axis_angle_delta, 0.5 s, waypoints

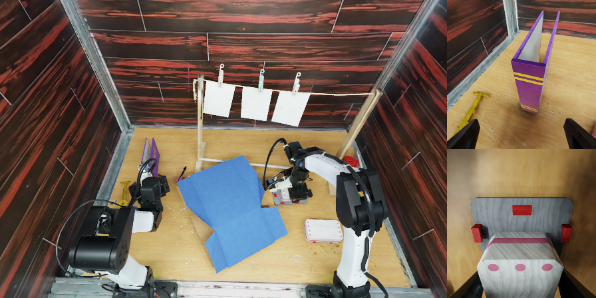R 373 -215 27, 0 -1 -100, 100 7 0, 78. L 376 367 87, 82 41 -41, 42 -91 -7, 91. Camera -101 53 893, 63 2 -78, 3 -100 0

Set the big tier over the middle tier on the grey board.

right position: -3.3 -1.9 5.9; rotation: -0.23 0.97 -0.02 1.0; gripper: 8.0
left position: 0.0 0.0 0.0; gripper: 9.1
